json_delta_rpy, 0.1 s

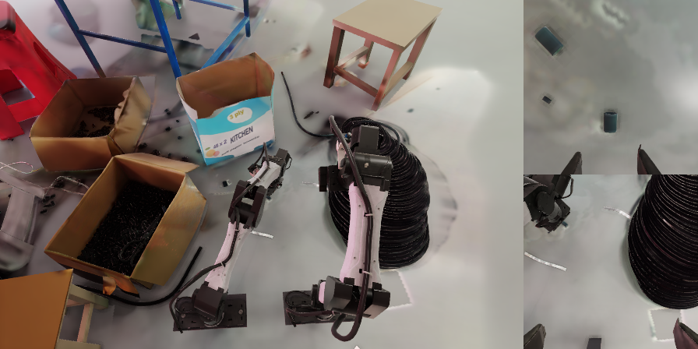R 274 -219 494, 47 -1 -88, -2 -100 0, 92. L 508 -30 78, 19 16 -97, 75 -66 4, 39. Camera -149 1 1165, 56 -1 -83, -5 -100 -2

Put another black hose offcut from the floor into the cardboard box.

{"left": {"position": {"x": 1.6, "y": -2.6, "z": -9.0}, "rotation": {"roll": 0.0, "pitch": -0.2, "yaw": 0.8}}}
